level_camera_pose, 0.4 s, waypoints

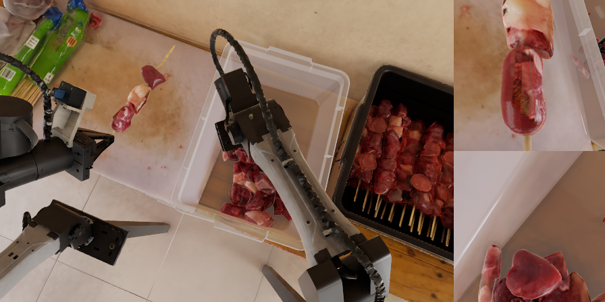R 30 659 212, -7 96 26, 95 -1 31, 62. L -222 522 153, 49 74 47, 84 -25 -48, 3. Camera 742, 0 97 24, 100 0 0
R507665303493596526595499531062 L444630288549574547584475452003

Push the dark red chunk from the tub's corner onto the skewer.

R508675303495598519596499528064 L444630288549574547584474453000
